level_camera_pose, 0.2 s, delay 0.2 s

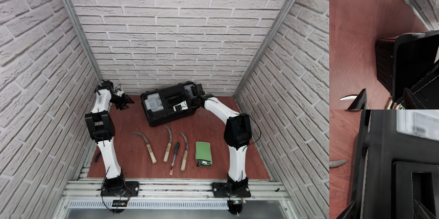R 96 699 602, -75 62 25, -31 -66 69, 76. L -232 713 628, 57 76 31, 72 -64 27, 52. Camera 878, 1 77 64, 100 -2 0
R524675401425562525469434569076 L442678407557576531572436527052

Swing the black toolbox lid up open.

R524675401425560526465430562038
